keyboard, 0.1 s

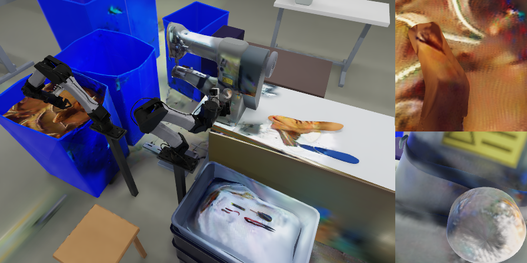R 125 827 947, 43 6 90, 88 -27 -40, 84. L -831 1005 1137, 22 80 55, 88 8 -47, 92. Camera 1021, 0 75 66, 100 0 0

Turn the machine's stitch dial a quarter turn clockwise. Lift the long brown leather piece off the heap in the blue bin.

R> d1 r1 w3 L> a4 f6 s1
